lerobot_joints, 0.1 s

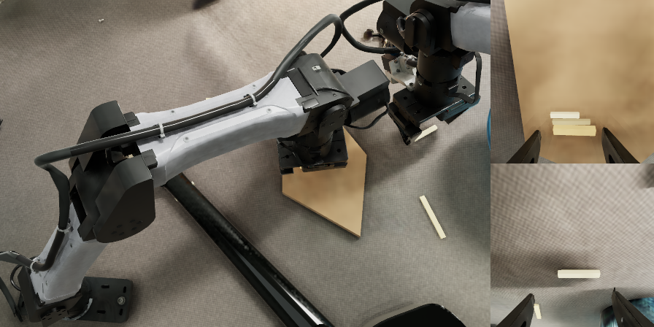R joints 35 128 100 -75 -1 4, 302 -182 36, -20 -11 -97, 51 -86 -1, 72. L joints -58 139 118 -72 1 -67, 237 9 30, -2 4 -100, 16 -99 -4, 56. Camera 8 -6 706, 32 17 -93, 7 -98 -16
{"right_j1.pos": 35.3, "right_j2.pos": 128.0, "right_j3.pos": 99.7, "right_j4.pos": -74.9, "right_j5.pos": -0.8, "right_j6.pos": 4.4, "right_grip.pos": 78, "left_j1.pos": -58.4, "left_j2.pos": 138.9, "left_j3.pos": 118.0, "left_j4.pos": -72.1, "left_j5.pos": 0.8, "left_j6.pos": -67.4, "left_grip.pos": 61}

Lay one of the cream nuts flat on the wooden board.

{"right_j1.pos": 35.3, "right_j2.pos": 128.0, "right_j3.pos": 99.7, "right_j4.pos": -74.9, "right_j5.pos": -0.8, "right_j6.pos": 4.4, "right_grip.pos": 79, "left_j1.pos": -58.2, "left_j2.pos": 134.3, "left_j3.pos": 117.9, "left_j4.pos": -72.2, "left_j5.pos": 0.7, "left_j6.pos": -67.0, "left_grip.pos": 61}
